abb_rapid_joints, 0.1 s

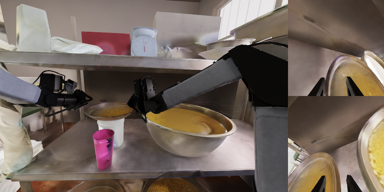R joints 48 100 68 17 37 42, 415 1 239, 96 17 -22, 2 -84 -55, 35. L joints 5 80 50 17 28 -29, 440 272 246, 89 -39 -23, -20 -80 56, 36. Camera -140 -6 391, 98 -5 -19, -5 -100 3
T_ROB_R: MoveAbsJ [47.6,100.2,68.3,17.4,37.0,42.5], vmax, fine, tool0;
T_ROB_R: g_MoveTo 35.2;
T_ROB_L: MoveAbsJ [4.6,80.3,49.7,17.0,27.6,-29.5], vmax, fine, tool0;
T_ROB_L: g_MoveTo 36.4;

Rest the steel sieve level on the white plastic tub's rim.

T_ROB_R: MoveAbsJ [51.2,95.1,63.8,21.4,40.6,39.7], vmax, fine, tool0;
T_ROB_R: g_MoveTo 35.8;
T_ROB_L: MoveAbsJ [6.8,72.7,43.8,19.6,30.1,-30.1], vmax, fine, tool0;
